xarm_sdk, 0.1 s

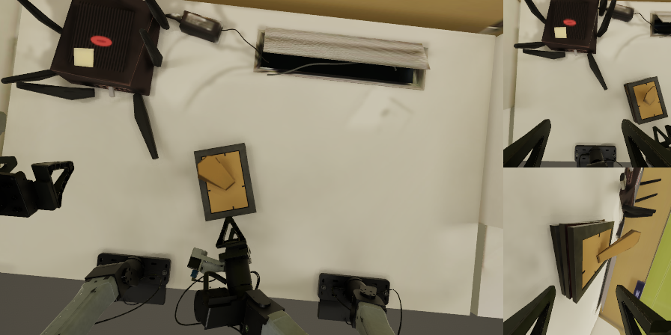R 156 48 74, 82 24 -52, 50 17 85, 79. L 276 359 305, 46 0 -89, 1 -100 1, 91. Camera 298 25 707, 2 -2 -100, 10 -99 2
right.set_servo_cartesian([156.0, 48.0, 74.5, 121.6, 0.9, 107.0])
right.set_gripper_position(726)
left.set_servo_cartesian([275.7, 359.4, 304.7, 179.5, -27.2, 1.1])
left.set_gripper_position(837)

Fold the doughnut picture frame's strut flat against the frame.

right.set_servo_cartesian([156.2, 47.5, 77.9, 121.0, 1.1, 107.0])
right.set_gripper_position(734)
left.set_servo_cartesian([275.4, 359.3, 304.9, 179.5, -27.2, 1.2])
left.set_gripper_position(845)
